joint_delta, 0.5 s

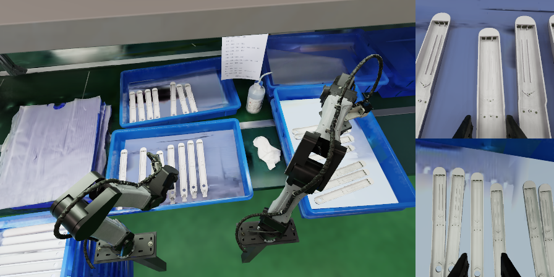R joints -36 101 93 -61 21 43, 288 -540 211, 4 -49 -87, -99 -11 1, 34. L joints -43 87 19 14 -33 -38, 264 130 25, 73 7 -68, 10 -100 -1, 36. Camera -170 -40 939, 54 -4 -84, -10 -100 -2

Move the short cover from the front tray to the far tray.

R500500500500500500501 L500507500504500500478
